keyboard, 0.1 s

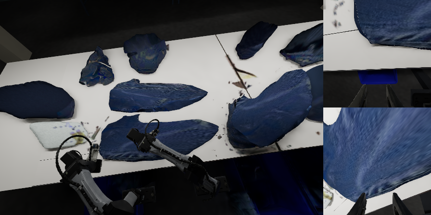R -164 833 161, -23 96 18, 67 29 -68, 39. L -426 794 33, -16 98 15, 99 16 0, 30. Camera 967, -5 89 45, 100 6 0

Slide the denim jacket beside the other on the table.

R> d7 r5 s1 q1 L> r10 s2 i1 j1 z10
